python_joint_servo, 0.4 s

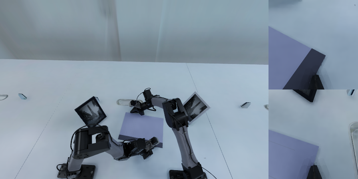R joints 24 141 100 -28 -55 -69, 409 26 13, -14 83 -53, 98 20 4, 0. L joints -72 117 43 44 -4 -4, 155 -135 13, 32 -80 -51, -93 -38 1, 0. Camera -105 -30 828, 68 5 -73, 5 -100 -1
right.servo_j([0.420, 2.456, 1.745, -0.494, -0.953, -1.197])
right.gripper.move(0.000)
left.servo_j([-1.265, 2.044, 0.744, 0.775, -0.067, -0.065])
left.gripper.move(0.000)

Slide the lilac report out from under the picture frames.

right.servo_j([0.425, 2.496, 1.916, -0.739, -0.995, -1.277])
left.servo_j([-1.235, 1.952, 0.782, 0.628, -0.072, -0.063])
